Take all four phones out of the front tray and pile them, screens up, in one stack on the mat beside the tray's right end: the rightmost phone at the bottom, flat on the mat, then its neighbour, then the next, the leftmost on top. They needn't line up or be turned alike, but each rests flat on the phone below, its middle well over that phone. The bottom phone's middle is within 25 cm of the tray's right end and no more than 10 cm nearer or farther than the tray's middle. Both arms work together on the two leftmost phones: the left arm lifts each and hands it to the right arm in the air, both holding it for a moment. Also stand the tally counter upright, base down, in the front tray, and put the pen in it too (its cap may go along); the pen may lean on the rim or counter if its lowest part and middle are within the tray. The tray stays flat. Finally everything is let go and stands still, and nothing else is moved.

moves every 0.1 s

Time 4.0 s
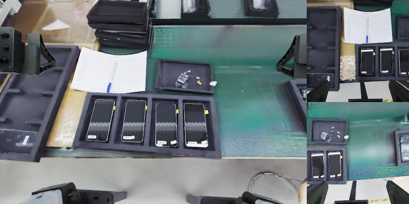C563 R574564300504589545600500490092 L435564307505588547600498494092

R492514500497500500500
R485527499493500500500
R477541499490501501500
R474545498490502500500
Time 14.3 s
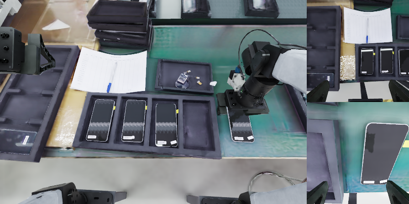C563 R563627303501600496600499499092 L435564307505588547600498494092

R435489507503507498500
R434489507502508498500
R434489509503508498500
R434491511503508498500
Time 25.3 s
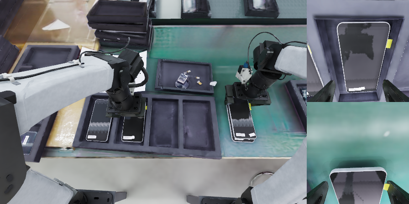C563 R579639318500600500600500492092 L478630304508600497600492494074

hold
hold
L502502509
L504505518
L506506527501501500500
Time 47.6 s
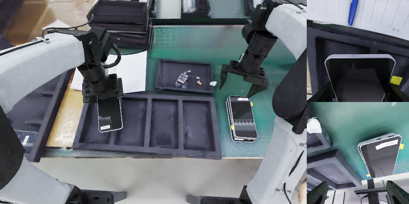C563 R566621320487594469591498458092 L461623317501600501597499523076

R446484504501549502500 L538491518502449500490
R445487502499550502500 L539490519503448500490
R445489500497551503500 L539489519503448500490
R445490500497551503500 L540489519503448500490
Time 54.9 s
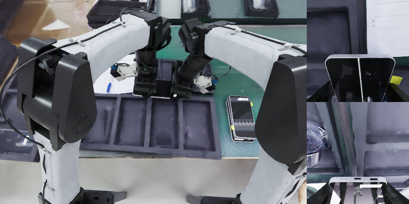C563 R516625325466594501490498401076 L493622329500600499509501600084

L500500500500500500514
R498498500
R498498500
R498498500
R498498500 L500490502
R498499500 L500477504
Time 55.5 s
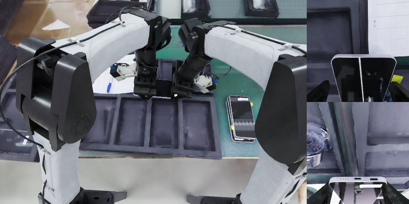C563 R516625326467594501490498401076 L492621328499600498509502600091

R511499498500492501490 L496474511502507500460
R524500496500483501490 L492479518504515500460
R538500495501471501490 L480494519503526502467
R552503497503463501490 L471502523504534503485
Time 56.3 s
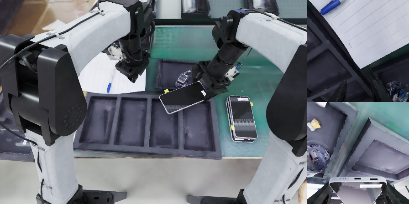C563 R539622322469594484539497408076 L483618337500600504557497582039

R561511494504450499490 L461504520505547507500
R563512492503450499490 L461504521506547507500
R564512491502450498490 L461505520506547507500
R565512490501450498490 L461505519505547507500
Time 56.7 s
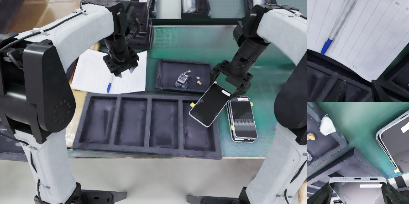C563 R559623320479595476578501437076 L471620344501600510590495544039

R565512489500450498490 L462506519505547507500
R566512487498450497490 L464506519505547506500
R556517487497456497490 L467510517504541505500
R546521487496462497490 L470515516502534504500
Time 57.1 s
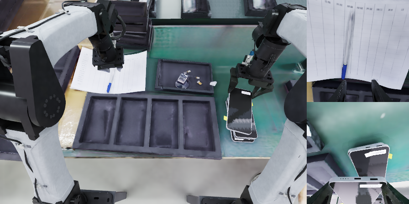C563 R576624319492596474597502475076 L460622350501599515600498504039

R528529490496474498490 L474522514501523503500
R515537488494484499490 L476530513499514502500
R506536483491491499490 L484530506497507501500
R503532481490495499490 L490527501495503501500
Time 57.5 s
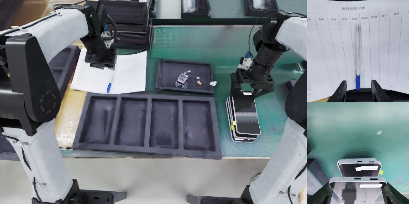C563 R580630321496597476599501490076 L454625353502598518599500489039

R503523483491496499490 L495520499496502500500
R505518485492497499490 L497516501497501500500
R505516485492497499518 L496516501497500500500
R505516485492498499518 L496516501497499500500
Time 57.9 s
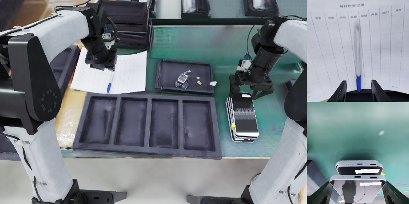C563 R580631320496597475600501490085 L454627353502599517599500487039

R505515485492498499513 L496514501497499500500
R505515485493498499500 L497508501
R503514487493498499500 L499502502
R503509491495498499500 L500498502
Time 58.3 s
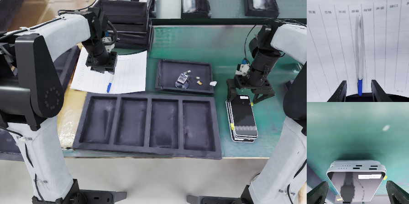C563 R580635318497595470600500492092 L453630353502599514599500488039

R500504497 L500498502
R497501500 L500498502
R496500501 L500498502
R497500501 L500498502
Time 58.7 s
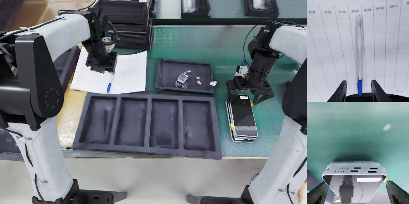C563 R581635317498595469600500493092 L453630353502599514599500488039

R498499501 L500498502
R498499501 L500498502
R498499502 L500498502
R498499502 L500498502
R498499502
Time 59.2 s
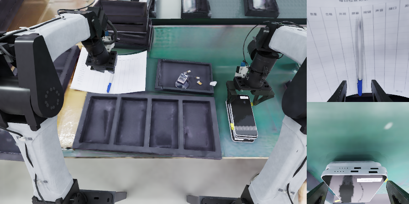C563 R580636317498595468600500493092 L453629353502599515599500488039

R498499503
R499499503
R500499502
R500499502
R500499502
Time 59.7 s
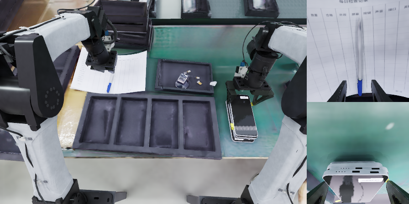C563 R580636317498595468600500493092 L453629353502599515599500488039

R500499502
R500499502
R500499502
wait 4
R500485501
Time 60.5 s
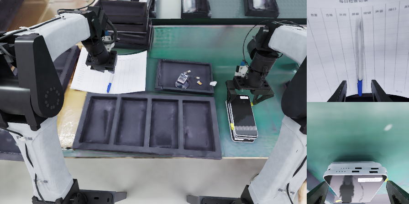C563 R580635317498595468600499493092 L453629353502599515599500488039

R501470503
R497457508503501499478
R492452511507502498478
R470466516516508496490
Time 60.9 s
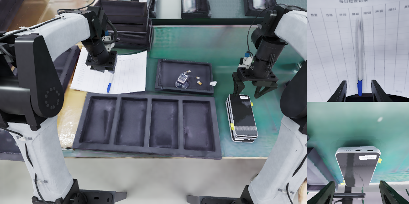C563 R579624319499595469600498492071 L453629353502599515599500488039

R450478520524513493500
R434484518528517492500
R429489510526520493500
R433494508525523494500
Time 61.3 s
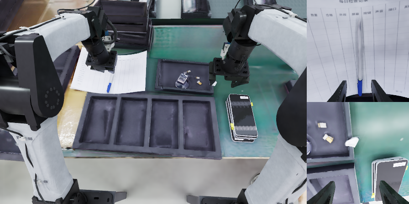C563 R556621329505600501598495481071 L453629353502599515599500488039

R439496507525525493500
R443496508526527492500
R447495509527527491500
R457493509526526491500
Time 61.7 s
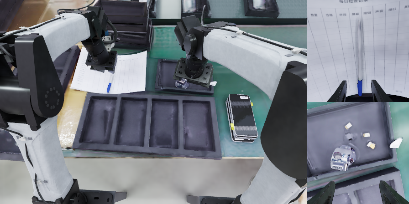C563 R531622335513595527593498463071 L453629353502599515599500488039

R467493509524524491500
R490496505516520492500
R505500503509514494500
R512500503505509495500
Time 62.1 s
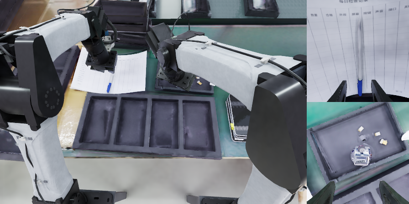C563 R522621336522590538587500450071 L453629353502599515599500488039

R512498503504506496500
R510499502503504497500
R509500502502503497500
R508501501501502497500
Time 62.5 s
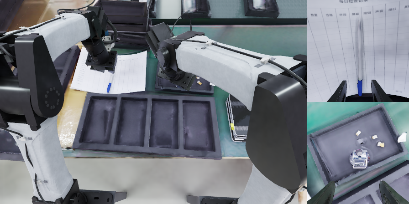C563 R523620336525588540585500448071 L453629353502599515599500488039

R507502499
R505502499
R504503498
R503502498
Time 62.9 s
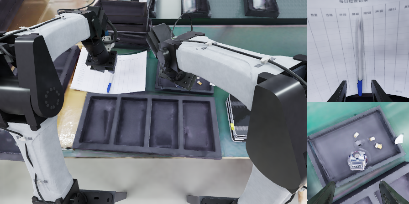C563 R525620336527588540585498447071 L453629353502599515599500488039

R501502499
hold
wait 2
R504509507 L501510503
R509520513500501501500 L502520507
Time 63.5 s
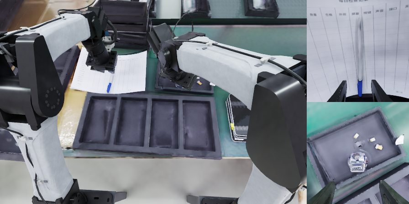C563 R525621338527587542584500446071 L453631354502599515599500488039

R512530514 L502525508500499500500
R512537510496499499500 L502523506
R507535509496497499500 L502518503
R505532508496497499500 L502515502
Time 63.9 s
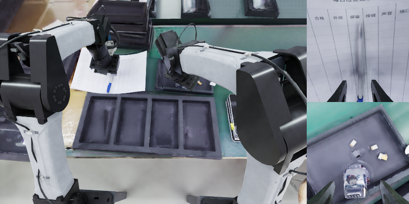C563 R530631344528587541582500443071 L454637357502599515599500489039

R502521504497497500500 L501511499
R499512500497497500500 L501510496
R497505498498497501500 L501508495
R496503499498497501500 L501507495
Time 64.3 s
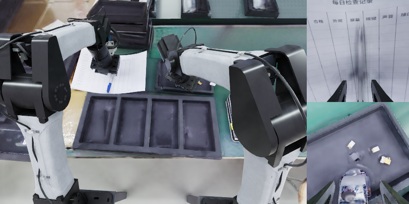C563 R531635344529587540582499443071 L454638357502599516599500489039

R496503499498497501500 L501507495
R496503499498497501500 L501507495
R497503499498498501500 L501507495
R498502499 L501504496
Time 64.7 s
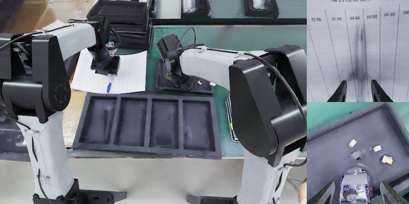C563 R530635344528588540583499445071 L454639357502599516599500489039

R498502499 L501503497
R499500500 L501503497
L500503497
L500502497
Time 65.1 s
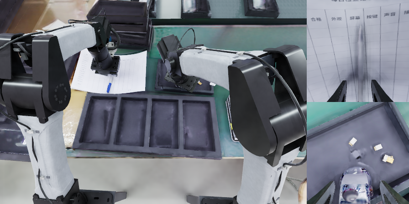C563 R530636344527588539584498445071 L454639357502599516599500489039

L500502497
R500499501 L500502497
R500499501 L500502497
R500499501 L499502497
L500502497
L500502497
L500502497
L499502497
L500502497
L500502497
L500502497
L500502497
L500502497
R500499501501500500460 L500501497499500500481
R500499501501500500460 L499499497499500500481
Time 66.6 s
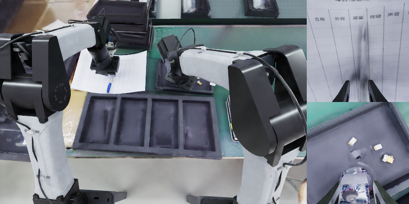C563 R530636344527588539584498445044 L453639357500599516599502490026

R499485503501500500463 L502499497499500498471
R499471505500500500475 L504499497499500498479
R497453509502500500475 L505484500499501498494
R495440514505500502475 L504468503499501498495
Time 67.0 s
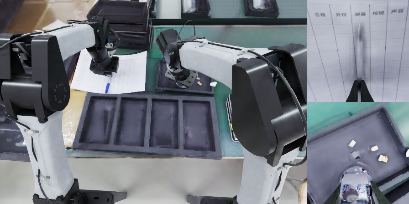C563 R530630343529589535584494446038 L452639355500599512600501490006

R500449492505496502490 L504449508501501498495
R505460471506493502490 L505434518506501498495
R511475448504490502490 L502447496508506498495
R512487438503488501490 L500465471508511498495
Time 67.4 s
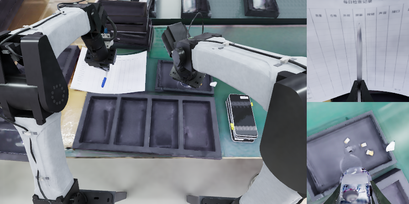C563 R534621334526588539586498449038 L452628352501600509599500489006

R512496433502487501490 L497479446505515498495
R510500432501486500490 L497480442506518498495
R508501434501485501490 L497482441507519498495
R508502437501486501490 L496486441507520498495
